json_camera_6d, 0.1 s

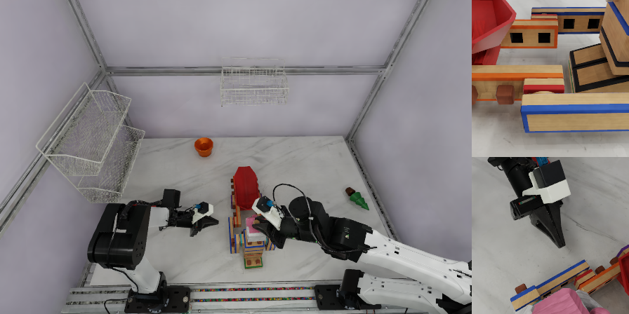R 64 198 680, -76 7 64, 43 -69 59, 19. L -77 246 858, 93 18 33, 8 76 -65, 0. Camera 878, 0 -65 -76
{"right": {"position": [0.064, 0.198, 0.680], "rotation": [-0.485, -0.722, -0.493, 0.427, -0.688, 0.587], "gripper": 0.019}, "left": {"position": [-0.077, 0.246, 0.858], "rotation": [0.367, -0.629, -0.685, 0.081, 0.756, -0.650], "gripper": 0.000}}

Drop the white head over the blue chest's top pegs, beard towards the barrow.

{"right": {"position": [0.060, 0.201, 0.683], "rotation": [-0.450, -0.727, -0.518, 0.425, -0.685, 0.591], "gripper": 0.000}, "left": {"position": [-0.077, 0.246, 0.858], "rotation": [0.368, -0.629, -0.685, 0.082, 0.755, -0.650], "gripper": 0.000}}
